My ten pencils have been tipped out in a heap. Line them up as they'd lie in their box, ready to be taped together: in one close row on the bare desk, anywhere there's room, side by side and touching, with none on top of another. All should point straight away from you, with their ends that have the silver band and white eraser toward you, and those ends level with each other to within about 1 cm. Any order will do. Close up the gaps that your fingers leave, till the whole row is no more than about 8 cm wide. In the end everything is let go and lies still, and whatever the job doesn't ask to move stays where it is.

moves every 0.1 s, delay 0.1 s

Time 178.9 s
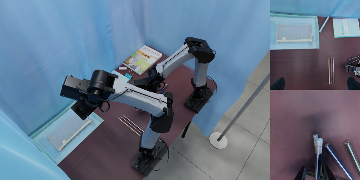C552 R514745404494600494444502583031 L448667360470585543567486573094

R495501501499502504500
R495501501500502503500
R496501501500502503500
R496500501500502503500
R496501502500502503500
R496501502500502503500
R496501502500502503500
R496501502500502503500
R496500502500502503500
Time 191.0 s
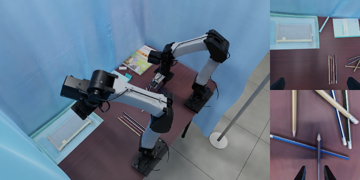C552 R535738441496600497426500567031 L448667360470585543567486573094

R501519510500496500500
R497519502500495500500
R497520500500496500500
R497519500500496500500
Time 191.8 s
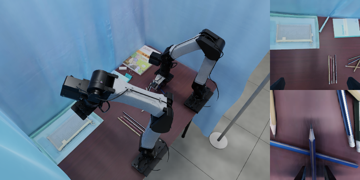C552 R536747445495600497426499567031 L448667360470585543567486573094

R500503498499497499500
R500503498499497498500
R500503498499497498500
R501503498499497498500
R500503498499498498500
R500503499
R500503498
R500503498
R500502499
R500502499
R500503499
R500503499
R500503498
R500502499
R500502499
R500502499
R500502499
R500502499
R500502499
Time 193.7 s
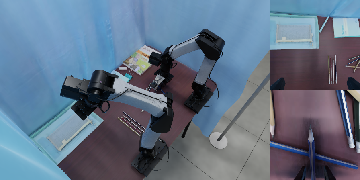C552 R536748445496600496425500566031 L448667360470585543567486573094

hold
hold
R498499500
hold
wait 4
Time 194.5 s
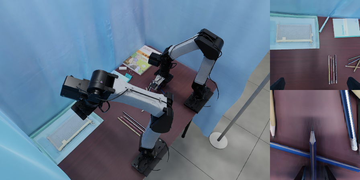C552 R536748445497600496424500565031 L448667360470585543567486573094

hold
hold
hold
R501500499500499500469
R501500499500500500469
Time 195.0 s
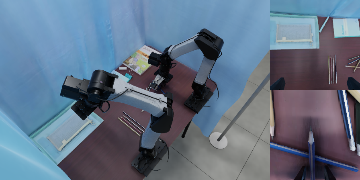C552 R536748445496600496424500565022 L448667360470585543567486573094

R501490500500500500488
R502480499500500500495
R501467500500500500495
R501459500501500501495
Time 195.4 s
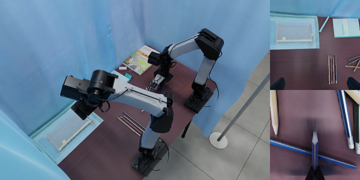C552 R535744445497600496424500565006 L448667360470585543567486573094

R499464492500505500495
R498473484499510498495
R489483468499523497495
R479486459499535497495
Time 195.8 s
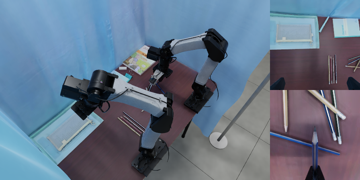C552 R532735442495600497425499567006 L448667360470585543567486573094

R466489449500549497495
R458492445501561497495
R452498441501570496495
R449501438502577497495
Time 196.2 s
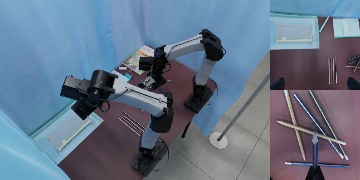C552 R521731423497600496452502588006 L448667360470585543567486573094

R446505438502580497495
R444508435502581498495
R447513439502576498495
R452516445502571498495
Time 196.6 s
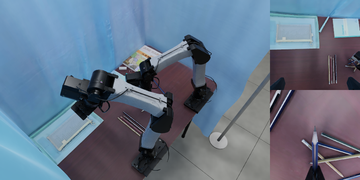C552 R505733402500600497510503599006 L448667360470585543567486573094

R465522462502558499495
R479524479502545499495
R490524495503530500495
R490523501502519502495
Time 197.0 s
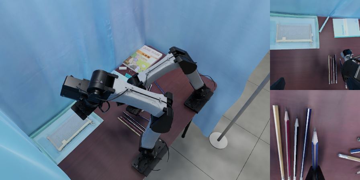C552 R495740387503600498556500583006 L448667360470585543567486573094

R490519502502511504495
R492519503502506504495
R495519504502504502495
R497518504502503502495
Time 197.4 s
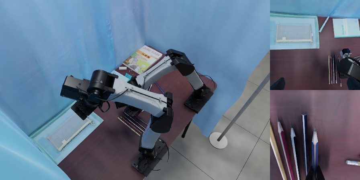C552 R493745386502600497565501576006 L448667360470585543567486573094

R497511505502503502495
R498506505502503502495
R497503505502503502495
R497504505502502502495
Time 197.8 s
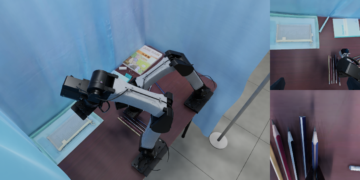C552 R493747386501600497565501576006 L448667360470585543567486573094

R497504505502502502495
R497503505502502502495
R498504505502502502495
R498503505503502502495
R498504505502502501495
R498504505503502501495
R498503505503502501495
R498503505503502501495
R498503505503502501495
R498503505502502501495
R498503505502502501495
R498503505502502501495
R498503505502502501495
R498503505502502501495
R498503505502502501495
R498503505502502501495
R498503505502501501495
R498503504
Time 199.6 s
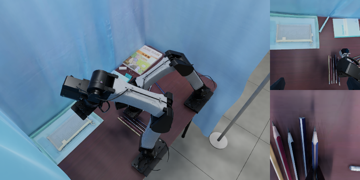C552 R493747386501600498566501575006 L448667360470585543567486573094

R499503503
R500503503
R500503502
R500502502
R500502502
R497498505
R494493508
R495494507
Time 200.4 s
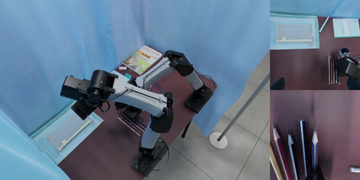C552 R493747387500600499566501575006 L448667360470585543567486573094

R495494506
R498499504
R500503503
R499505502
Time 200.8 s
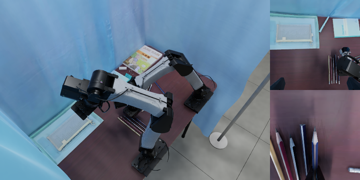C552 R492747388500600499567501574006 L448667360470585543567486573094

R499506502
R499504502
R499501502
R499500502
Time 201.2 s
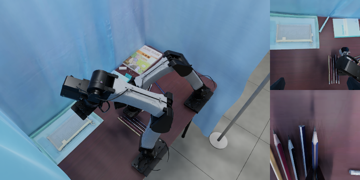C552 R492748388501600499567501574006 L448667360470585543567486573094

R499500503
R499500503
R499500502
R499500502
R499500503
R499500503
R499500502
R499500502
R499500503
R499500503
R499500502
R499500502
R499500503
R499500503
R499500502
R499500502
R499500502
R499500503
R499500503
R499500502
R499500502
R499500502
R499500502
R499500502
R499500502501500501514
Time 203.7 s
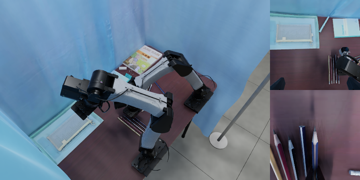C552 R491748388501600499567501574006 L448667360470585543567486573094

R500500501501500501505
hold
hold
hold
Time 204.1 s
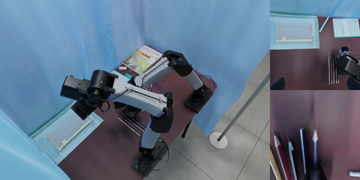C552 R491748388500600500567500575011 L448667360470585543567486573094

hold
hold
R500489500
R499479500
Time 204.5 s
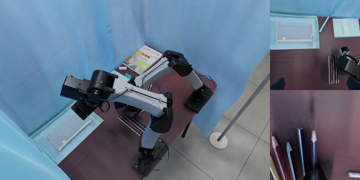C552 R491748389500600500567500575011 L448667360470585543567486573094

R500469500
R498460499
R500462499499493502500
R503467499499487501500
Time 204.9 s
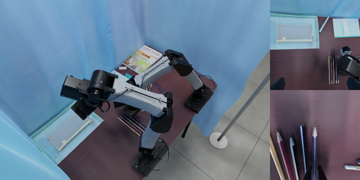C552 R491744389501600500566499575011 L448667360470585543567486573094

R508475499499471501540
R511480497499458501540
R513483496499444501540
R517486495499434501525
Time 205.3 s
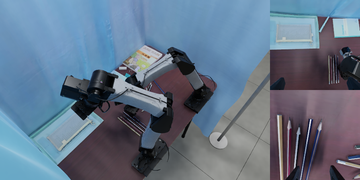C552 R493739389501600500545500589054 L448667360470585543567486573094

R519491493499426501516
R519495492499423501500
R514498491498427502500
R510500491497431503500
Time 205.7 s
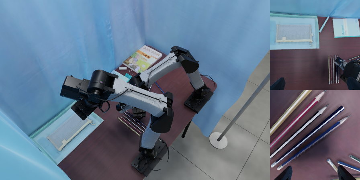C552 R499739389503600501479499598074 L448667360470585543567486573094

R506504492497445503500
R503507492497456504500
R498509492497472504500
R496510492497483504500
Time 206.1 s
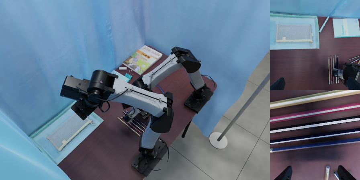C552 R503745389504600502431501573074 L448667360470585543567486573094

R494509492496491504500
R496510493497495503500
R498510493497497501500
R499510494498498500500
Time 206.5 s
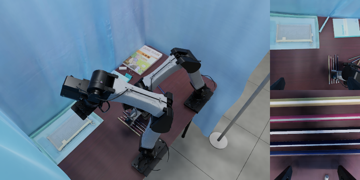C552 R502747388501600501427500568074 L448667360470585543567486573094

R499509494498498500500
R501509495
R502506495
R503506495
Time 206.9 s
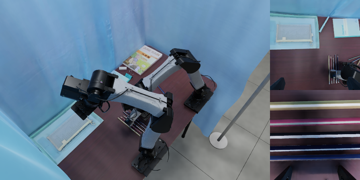C552 R501748388500600501427499568074 L448667360470585543567486573094

R504506495
R504506495
R504506495
R503506495
R504506495
R504506495
R502504494
R501502492
R498502489
R494502486
R490502482
R488502480
R488502479
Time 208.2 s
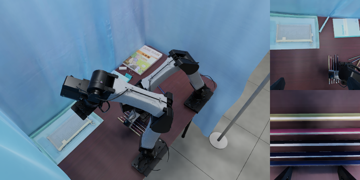C552 R499748385499600501426499567074 L448667360470585543567486573094

R489502479
R491502481
R493503484
R496501487499501497500
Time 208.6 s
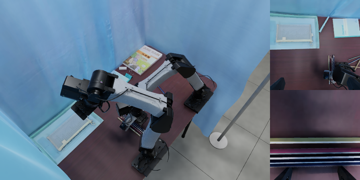C552 R494748381498600501425498566074 L448667360470585543567486573094

R497500488
R500500490
R501500492
R502500493
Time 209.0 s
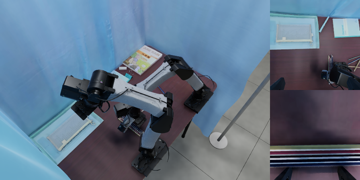C552 R493748379499600501425499567074 L448667360470585543567486573094

R502500493
R502500493
R502500493
R502500494
R502500495
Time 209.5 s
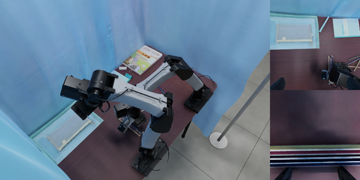C552 R493748379499600501426499567074 L448667360470585543567486573094

R502500496
R502500497
R502500497
R502500497
R502500497
R502500497
R501500497
R501500497
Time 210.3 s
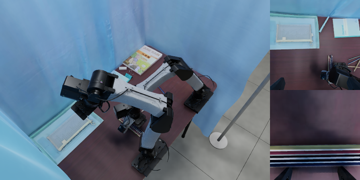C552 R493748378500600501426499567074 L448667360470585543567486573094

hold
hold
hold
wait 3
R499490500
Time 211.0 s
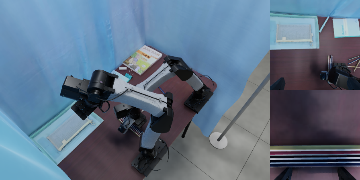C552 R493748377501600500426500567074 L448667360470585543567486573094

R499480500
R500468500
R501459501
R507459507500504500500
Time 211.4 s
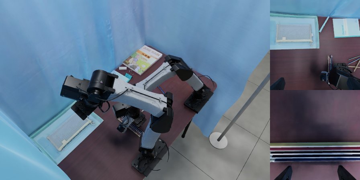C552 R492743377501600500426501567074 L448667360470585543567486573094

R511460513500509501500
R521464526500521501460
R527468537500531501460
R535475551500544500476
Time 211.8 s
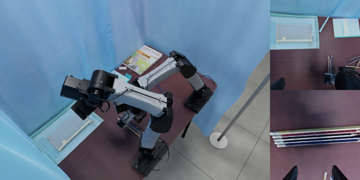C552 R496735379501600500433501574046 L448667360470585543567486573094

R537479559500553501500
R541484563500560502500
R541487564500565503500
R540492565501567504500
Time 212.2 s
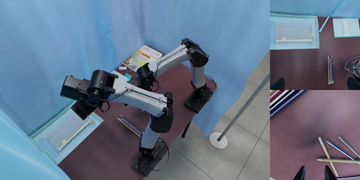C552 R510730399504600500478501598033 L448667360470585543567486573094

R539495565501568504500
R537500562501566504500
R536502559501563504500
R531506551502555504500
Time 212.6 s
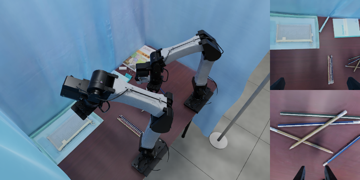C552 R524729420504600498546500589033 L448667360470585543567486573094

R527509545502549503500
R519513533502536503500
R513515525502526503500
R505510515503515504500
